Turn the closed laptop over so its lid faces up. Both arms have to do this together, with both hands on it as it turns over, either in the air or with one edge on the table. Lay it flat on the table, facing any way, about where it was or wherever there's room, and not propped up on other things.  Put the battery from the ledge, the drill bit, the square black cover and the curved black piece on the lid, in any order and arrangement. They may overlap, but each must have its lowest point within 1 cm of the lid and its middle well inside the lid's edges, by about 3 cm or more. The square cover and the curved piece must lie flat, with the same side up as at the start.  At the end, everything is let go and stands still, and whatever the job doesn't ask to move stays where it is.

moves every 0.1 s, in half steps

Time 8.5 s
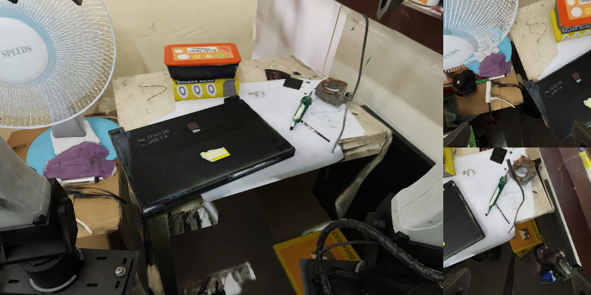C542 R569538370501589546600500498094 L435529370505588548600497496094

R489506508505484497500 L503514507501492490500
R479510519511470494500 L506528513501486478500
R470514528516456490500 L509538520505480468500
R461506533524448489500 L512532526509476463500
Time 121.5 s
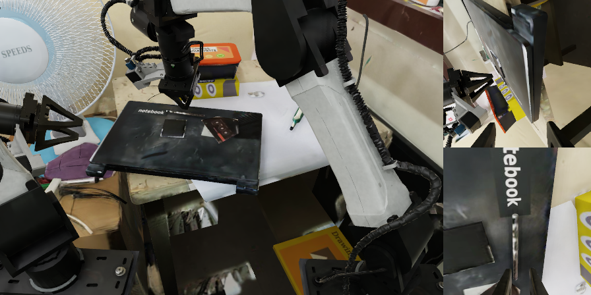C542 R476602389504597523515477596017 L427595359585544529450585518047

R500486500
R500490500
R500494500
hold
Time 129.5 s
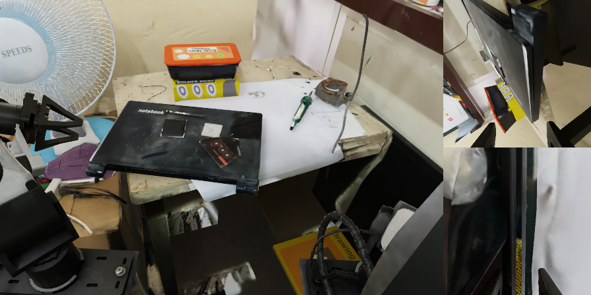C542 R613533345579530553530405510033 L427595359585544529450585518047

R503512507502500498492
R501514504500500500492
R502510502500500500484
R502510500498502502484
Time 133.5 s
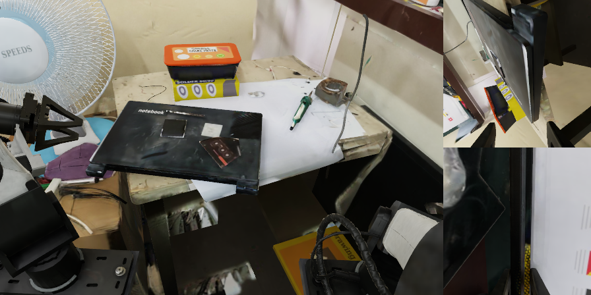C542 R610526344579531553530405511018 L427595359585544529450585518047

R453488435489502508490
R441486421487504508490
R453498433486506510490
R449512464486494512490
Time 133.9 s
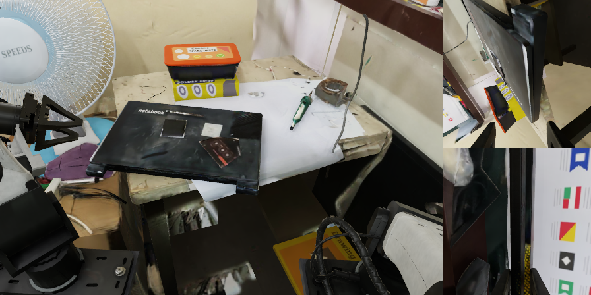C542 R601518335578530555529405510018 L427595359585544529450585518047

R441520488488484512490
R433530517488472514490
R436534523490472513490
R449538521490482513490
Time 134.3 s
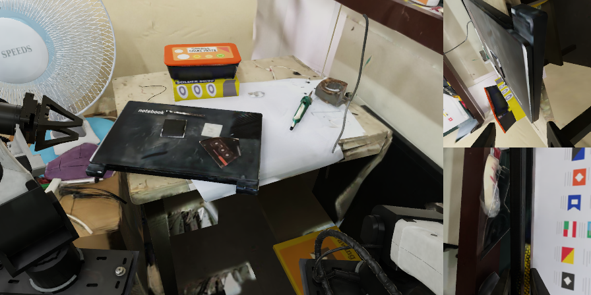C542 R586520340562534571532407517018 L427595359585544529450585518047

R452544525488486512490
R467542521486494510490
R466546523487496506490
R462548525487496504490
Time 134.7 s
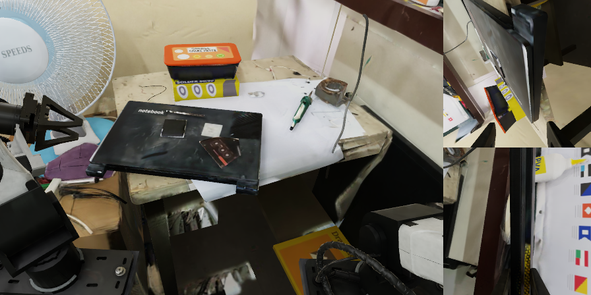C542 R575523346549538578536409522018 L427595359585544529450585518047

R458550524488492502490
R454560526484492502490
R454568528480494499490
R454566526480494495490
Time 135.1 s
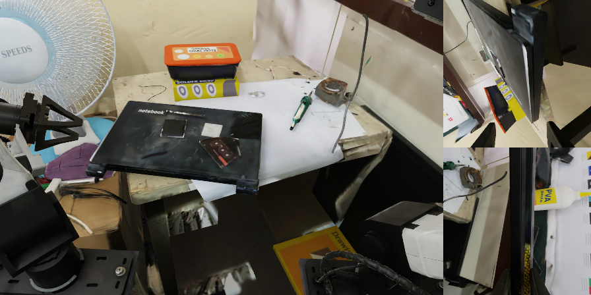C542 R563528351537542583538412528018 L427595359585544529450585518047

R448568523482494495490
R449566519485494494490
R453558516487496492490
R454558514487498492490
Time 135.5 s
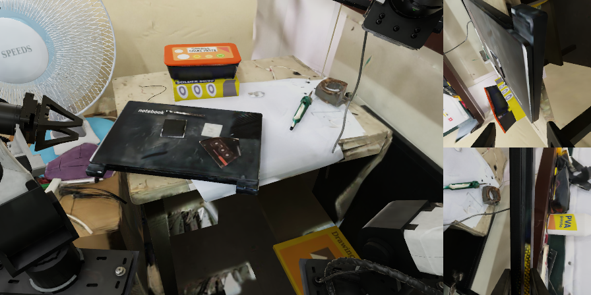C542 R551535355527547584538415536018 L427595359585544529450585518047

R449556515489498492490
R452554513491498493490
R450556511493498491490
R448558509493498491490
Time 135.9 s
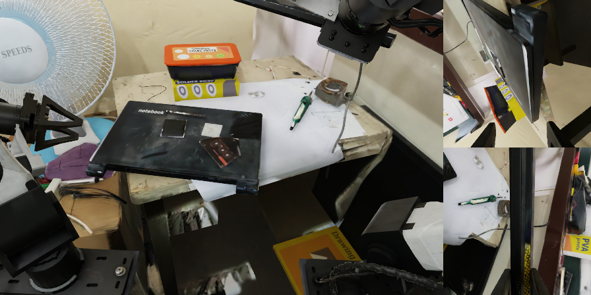C542 R538542357519552583536417543018 L427595359585544529450585518047

R452550507495500491490
R452550507497500492490
R451554505497500490490
R455554502498500488490
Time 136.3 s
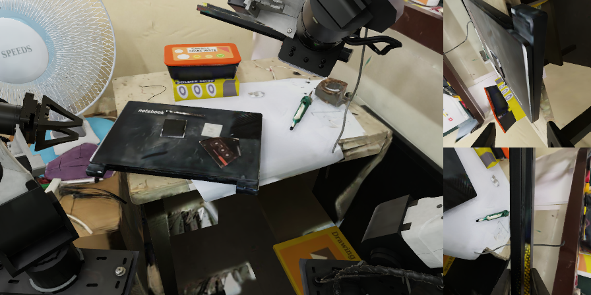C542 R526549358512554583536419547018 L427595359585544529450585518047

R453556501498500486490
R453556501498500486490
R460554500498500486490
R460556498500500486490
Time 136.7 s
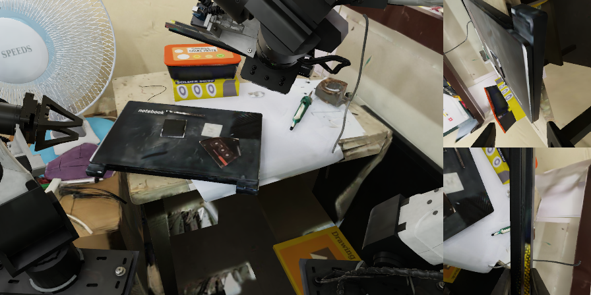C542 R513555358507556582535421551018 L427595359585544529450585518047

R458560496500500486490
R460558496500498486490
R460562494500498484490
R460564494500498484490
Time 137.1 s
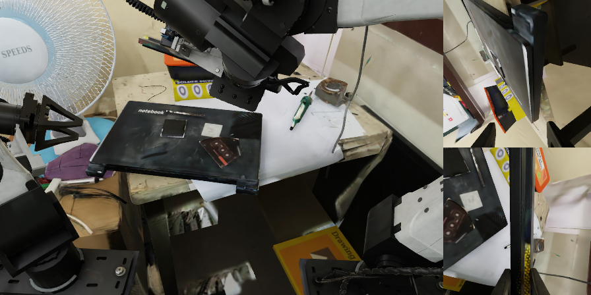C542 R502562357502557582534422553018 L427595359585544529450585518047

R463562493500500484490
R463568491500500484490
R463570491500498484490
R469566490500498484490
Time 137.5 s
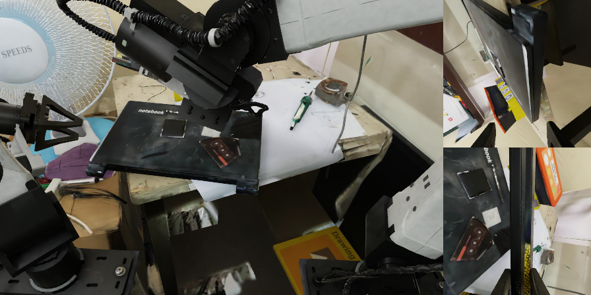C542 R491570355498558581533424556018 L427595359585544529450585518047

R469572490500498484490
R471578488499498482490
R476578486499498482490
R480586485499498480490
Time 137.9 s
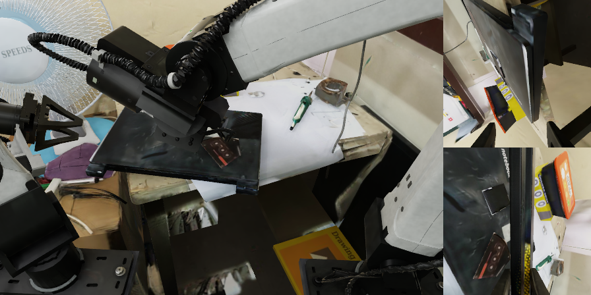C542 R481579353495559581531424557018 L427595359585544529450585518047

R482590483499496480490
R496576487499498480490
R506576489499498478490
R507572491499500480490
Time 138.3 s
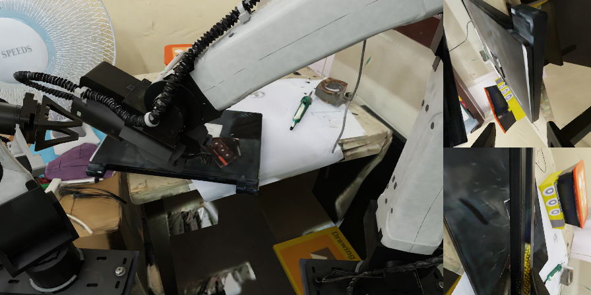C542 R475587351492560580530425559018 L427595359585544529450585518047

R517576492499500478490
R530580490499502476490
R540572492498502473490
R544564492500502474490
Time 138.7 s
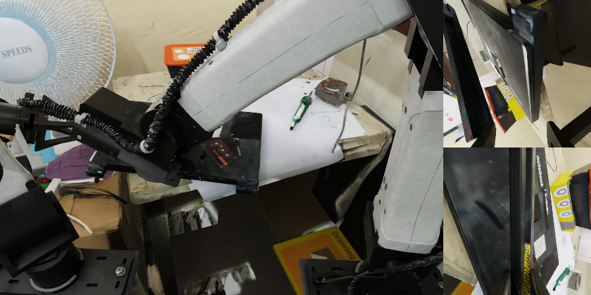C542 R474595351493560579529425560018 L427595359585544529450585518047

R541556494500502474490
R541552494500502474490
R541550494500502472490
R543550494500500472490
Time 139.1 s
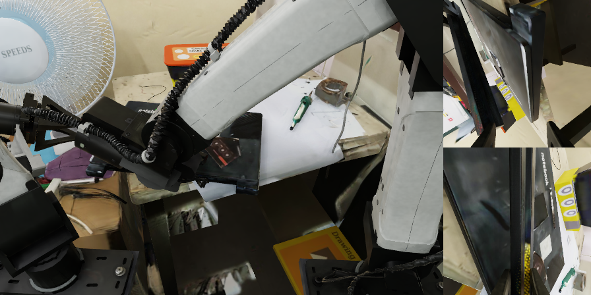C542 R473598351493560579531426559018 L427595359585545529449584518047

R543546494500500470490
R544542492501498468490
R543538494499498467514
R544536492499498467512
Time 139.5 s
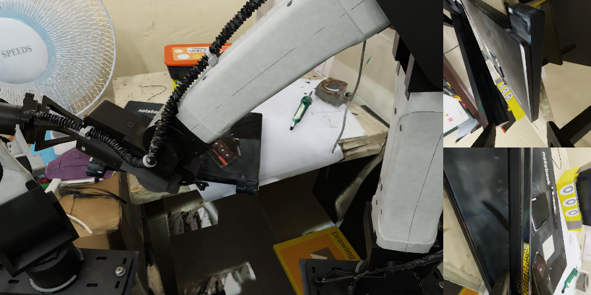C542 R473598351492560580533426559025 L427595359585545529449584518047

R544536492499498467509
R552540491499498464500
R551540493497498463500
R548534493497498467500
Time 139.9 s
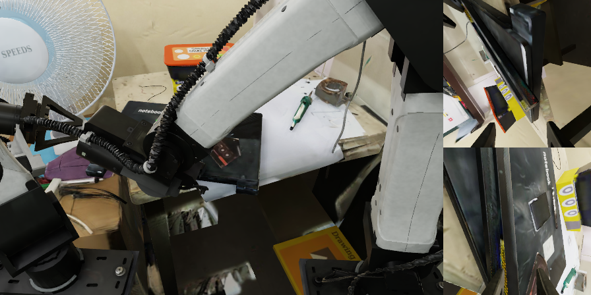C542 R473600351493558581530424558030 L427595359585544529449584518047

R542522486496500471500
R539514479494500475500
R537504469493500477500
R535494465493502481500
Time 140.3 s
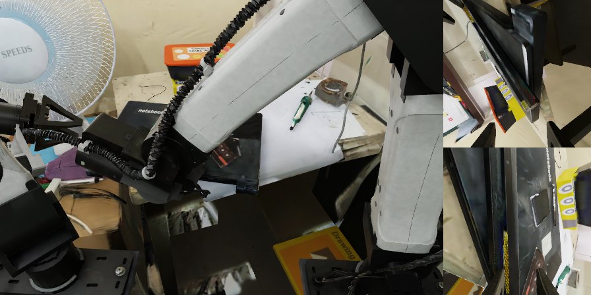C542 R476600349496558581524422557030 L427595359585544529450585518047

R529474452492502485500
R522452445493504491500
R511422449496504499500
R502396456499506506500
